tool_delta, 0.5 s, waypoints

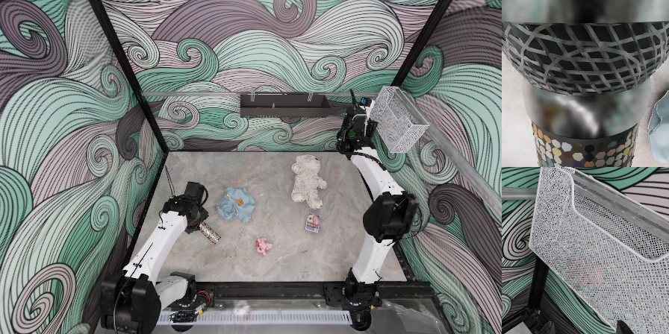R 482 506 662, 78 12 61, 62 -31 -72, 41. L -218 762 361, -12 94 32, 64 -17 75, 40. Camera 881, 0 76 64, 100 0 0

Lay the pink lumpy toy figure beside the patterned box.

R465483432514482492507 L527568478482520522494
